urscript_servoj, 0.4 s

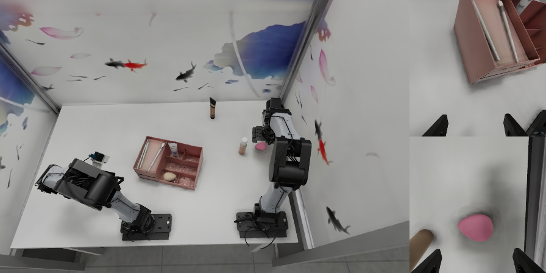R joints -8 98 68 -52 0 -4, 334 -277 78, 16 -1 -99, -8 -100 0, 77. L joints 69 96 57 -85 40 104, 161 347 113, 46 -61 -64, -50 -78 38, 60. Camera -191 -20 990, 52 1 -85, -2 -100 -2
servoj([-0.1464, 1.7037, 1.1906, -0.8998, -0.0069, -0.0622]) # right
rq_move(46) # right
servoj([1.2108, 1.6696, 1.0032, -1.4756, 0.7052, 1.8231]) # left
rq_move(93) # left

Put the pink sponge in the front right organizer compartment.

servoj([-0.1734, 1.7215, 1.1532, -0.8409, -0.0659, -0.0575]) # right
rq_move(45) # right
